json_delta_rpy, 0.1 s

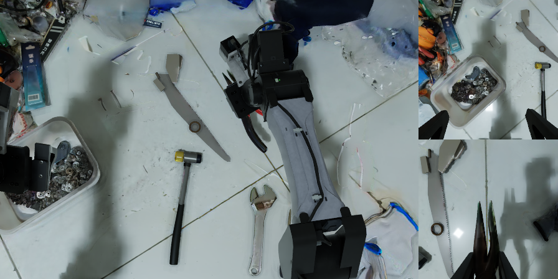R 490 -63 98, 29 26 -92, 62 -79 -3, 28. L 280 273 299, 46 0 -89, -2 -100 -1, 92. Camera 188 -31 887, 24 3 -97, 12 -99 0

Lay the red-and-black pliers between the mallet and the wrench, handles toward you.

{"right": {"position": {"x": -26.1, "y": 1.3, "z": 0.5}, "rotation": {"roll": 0.1, "pitch": -0.2, "yaw": -3.6}, "grip": 0.00}}
